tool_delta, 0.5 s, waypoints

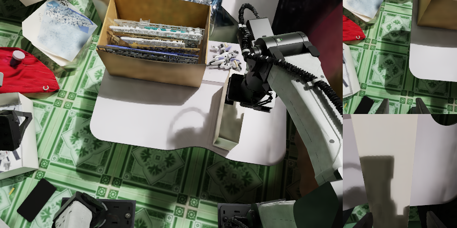R 172 584 227, 2 100 3, 97 -1 -23, 59. L -325 469 155, 9 80 59, 100 -6 -7, 29. Camera 729, -2 95 32, 100 2 0

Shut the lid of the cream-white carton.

R447581421505525502501 L500500500500500500501
